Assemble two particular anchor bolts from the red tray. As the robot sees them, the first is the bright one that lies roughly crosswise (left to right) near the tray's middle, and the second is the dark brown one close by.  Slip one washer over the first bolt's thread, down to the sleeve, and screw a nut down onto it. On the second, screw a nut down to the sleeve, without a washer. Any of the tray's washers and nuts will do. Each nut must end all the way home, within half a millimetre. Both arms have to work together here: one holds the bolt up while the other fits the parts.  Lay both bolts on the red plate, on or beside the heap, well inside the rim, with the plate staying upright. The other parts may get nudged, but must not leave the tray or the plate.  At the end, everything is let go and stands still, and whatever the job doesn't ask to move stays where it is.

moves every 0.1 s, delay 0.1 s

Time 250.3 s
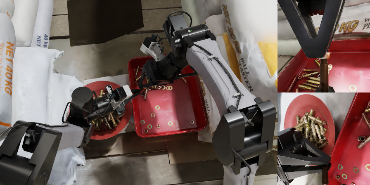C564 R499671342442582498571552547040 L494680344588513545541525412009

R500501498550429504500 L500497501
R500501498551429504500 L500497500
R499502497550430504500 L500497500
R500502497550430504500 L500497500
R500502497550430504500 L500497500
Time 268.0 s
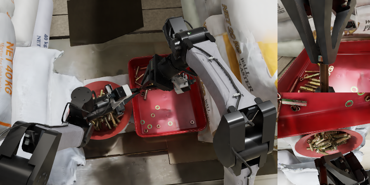C564 R496669341443581489502487401011 L494679344588512546541526413009

R504505502496505497490
R504505502498503497490
R504505502499502498490
R503504502
R503504502
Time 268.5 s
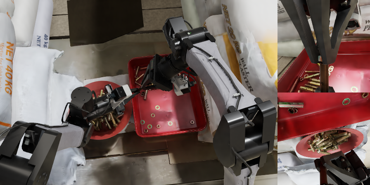C564 R495669341442581488496483401011 L494679344588512546541526413009

R503504502
R503504501
R503504501
R503504501
R503503501
R502503501
R502503501
R502503501
R502502501
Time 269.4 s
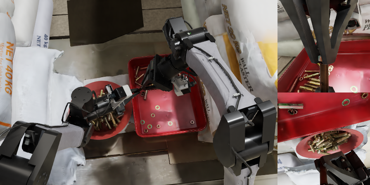C564 R496669341443581488496483402011 L494679344588512545541526413009

R502501501
R502501501
R501501501
R501501501
R501501501
R502501501
R501500501500500499525
R500500501500500499525
R500499501500500499519
R490496497499498503500
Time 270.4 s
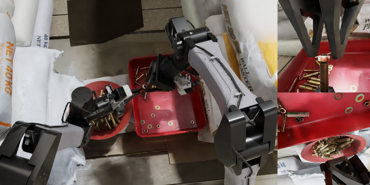C564 R499671343447584491493485401035 L494680344588513545541526413009

R484494494512478506500
R482493493525458507500
R482493493536443508500
R482493493541435508500
R481493493544431509500
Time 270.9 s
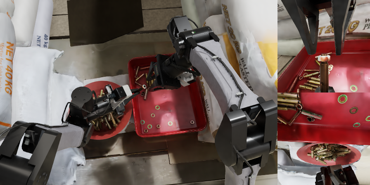C564 R501672343449586493525508404035 L494680344588513545541526413009

R481493493546428509500
R481493493546427509500
R481492493547427509500
R481492493547427509500
R481491493547426509500
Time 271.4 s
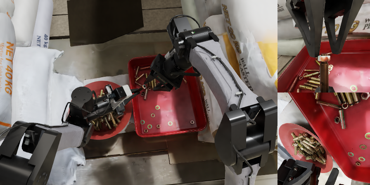C564 R503674342449586498582547467035 L494680344588513545541526413009

R481491492547426509500
R481491490547426509500
R481492489546426509500
R481492489546425509500
R480492489546425509500
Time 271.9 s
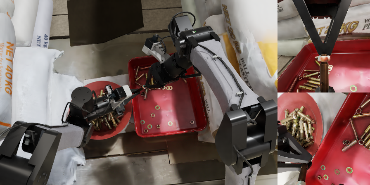C564 R505674345446584502566541563035 L494679344588513545541526413009

R480492489546426509500
R480492489545426509500
R481492489545426509500
R481492488545426509500
R480492488545426509500
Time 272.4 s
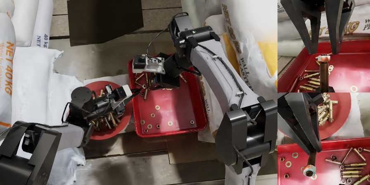C564 R504674347443582500489493599035 L494679344588512545541526413009

R480492488532445509500
R480492488518464508500
R480492488507480508500
R480492488502488508500
R480492488499492507500
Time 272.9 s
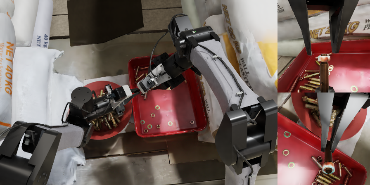C564 R504674348442582497444463574035 L494679344588512545541526413009

R480492488498493507500
R481492489497495507500
R484492490496497507500
R488492493496498506500
R493494495497500505500
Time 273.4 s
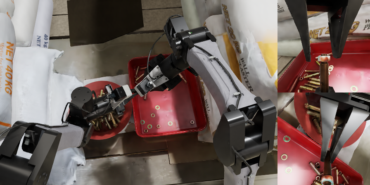C564 R500673346441580494440461570035 L494679344588512545541526413009

R496496497498500503500
R498498497
hold
hold
hold
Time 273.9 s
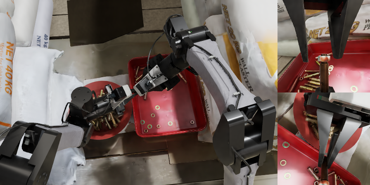C564 R499672345438578492441460570035 L494679344588512545541526413009

hold
R501500500500500500465
R501501500500500500465
R501500500500500500487
R501500500500500500489
